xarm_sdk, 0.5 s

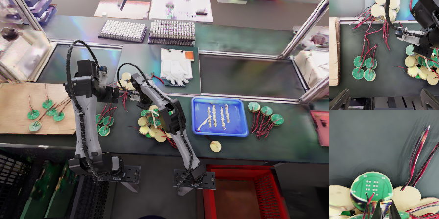R 370 92 49, -1 -2 -100, 92 -40 -1, 10. L 270 242 301, 46 -1 -89, 0 -100 1, 93. Camera -160 -32 964, 50 2 -87, 7 -100 2
right.set_servo_cartesian([370.2, 92.0, 48.7, -179.7, 1.2, 66.3])
right.set_gripper_position(94)
left.set_servo_cartesian([269.6, 242.2, 301.1, 179.6, -27.2, 0.1])
left.set_gripper_position(850)

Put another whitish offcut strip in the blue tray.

right.set_servo_cartesian([368.8, 69.0, 86.9, -179.8, 2.1, 66.4])
right.set_gripper_position(0)
